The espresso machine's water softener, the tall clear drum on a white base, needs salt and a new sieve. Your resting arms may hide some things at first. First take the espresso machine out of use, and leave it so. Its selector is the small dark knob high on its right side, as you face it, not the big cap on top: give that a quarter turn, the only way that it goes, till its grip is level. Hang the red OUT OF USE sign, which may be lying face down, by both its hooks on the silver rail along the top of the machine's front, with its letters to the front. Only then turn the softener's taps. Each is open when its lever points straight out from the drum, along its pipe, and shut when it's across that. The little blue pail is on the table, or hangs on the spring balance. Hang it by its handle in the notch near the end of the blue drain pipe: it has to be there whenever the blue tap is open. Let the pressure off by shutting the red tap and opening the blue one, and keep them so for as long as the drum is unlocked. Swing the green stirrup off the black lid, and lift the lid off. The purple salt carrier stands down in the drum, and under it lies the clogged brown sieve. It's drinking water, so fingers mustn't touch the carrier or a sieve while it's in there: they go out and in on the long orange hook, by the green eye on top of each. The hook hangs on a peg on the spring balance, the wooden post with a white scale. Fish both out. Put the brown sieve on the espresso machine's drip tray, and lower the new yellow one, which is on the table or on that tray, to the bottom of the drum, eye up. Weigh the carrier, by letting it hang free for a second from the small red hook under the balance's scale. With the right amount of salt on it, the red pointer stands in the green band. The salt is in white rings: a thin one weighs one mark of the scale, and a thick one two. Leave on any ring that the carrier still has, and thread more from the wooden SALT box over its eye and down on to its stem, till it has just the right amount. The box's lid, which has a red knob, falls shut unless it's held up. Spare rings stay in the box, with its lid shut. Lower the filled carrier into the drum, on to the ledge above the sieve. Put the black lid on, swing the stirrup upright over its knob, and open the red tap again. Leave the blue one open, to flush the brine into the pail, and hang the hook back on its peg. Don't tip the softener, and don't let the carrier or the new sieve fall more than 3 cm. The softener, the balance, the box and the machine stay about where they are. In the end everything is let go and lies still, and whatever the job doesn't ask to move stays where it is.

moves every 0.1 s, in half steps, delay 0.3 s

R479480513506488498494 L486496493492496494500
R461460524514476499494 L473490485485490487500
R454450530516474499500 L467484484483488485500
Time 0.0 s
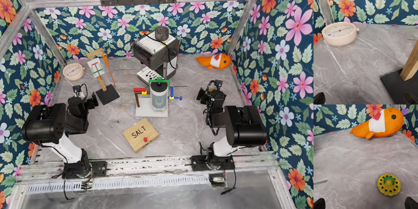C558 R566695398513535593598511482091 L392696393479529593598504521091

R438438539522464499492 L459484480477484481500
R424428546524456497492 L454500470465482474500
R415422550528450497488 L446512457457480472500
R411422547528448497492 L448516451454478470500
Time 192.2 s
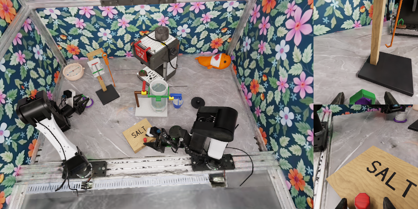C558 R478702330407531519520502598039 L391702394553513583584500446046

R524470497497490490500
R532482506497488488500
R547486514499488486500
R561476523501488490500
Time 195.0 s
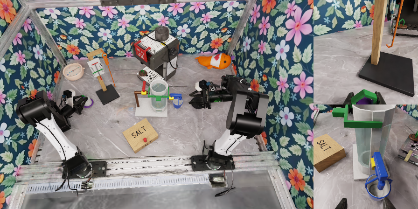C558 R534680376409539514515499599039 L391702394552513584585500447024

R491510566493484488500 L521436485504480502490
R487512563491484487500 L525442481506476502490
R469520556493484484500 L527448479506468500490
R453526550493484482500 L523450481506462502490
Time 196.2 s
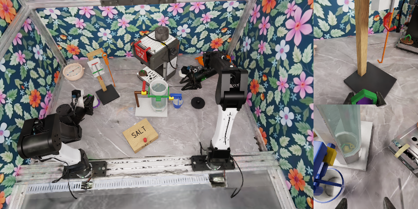C558 R524689400423564492488498599039 L407686384522516596597499478024

R490504503 L486448529502424500490
R490502503 L486444529504422500490
R490502503496500504500 L487446525504422500490
R490500501 L495456526506432500490
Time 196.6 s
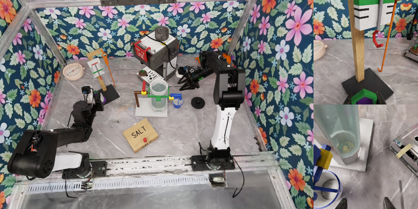C558 R523690401425566491487498599039 L415681387499518598600501501024

R490498499 L497466526508442500490
R490496497 L495476520508454500490
R492494498 L495484516508468498490
R496496498 L497482514510478497490
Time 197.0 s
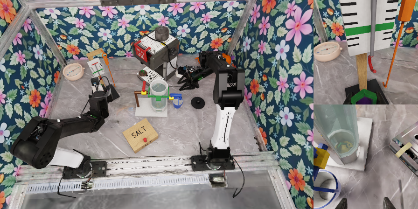C558 R523691402426566491487499599039 L420676393471518594596503529024

R496496498 L499484514512486495490
L505482514512490495490
L505476512514492495490
L505472512516494493490
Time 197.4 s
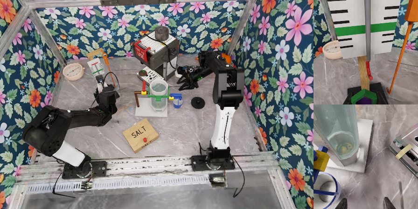C558 R522691402425566491487499599039 L421678396459518589591505541024

L505474512516494493490
L503478510514494493490
L503480510514496495490
L504474508514496495490
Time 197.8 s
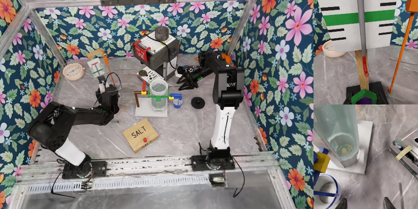C558 R521690401424565490487499599039 L422680397457518589590506542024

L504470506514496495490
L502468506514496495490
L502470504512496495490
L500470504512496495490
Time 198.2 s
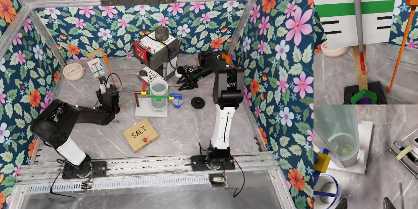C558 R521690401424565490487500599039 L422682398457517589590505543024

L500472504510496497490
L500474504510496497490
L502478504508498496490
L500486502
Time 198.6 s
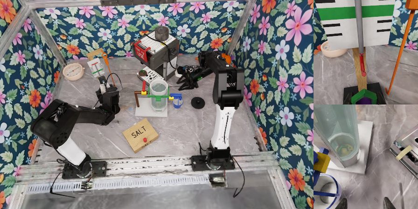C558 R521690401424565490487500599039 L422681398457516589590504543024

L500494500
hold
hold
L502492504
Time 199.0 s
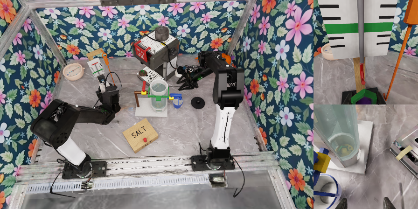C558 R521690401424565490487500599039 L422678399456513589590500544024

L501486510502502500490
L495486518
L489492523
L485498527
L482502529
L486508529496504504490
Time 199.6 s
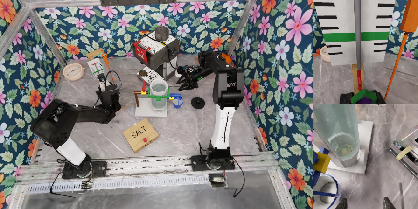C558 R521690401424565490487500599039 L423676400456512589590499544024

L486506529
L489506517
L492510504498500502490
L496514500496502502490
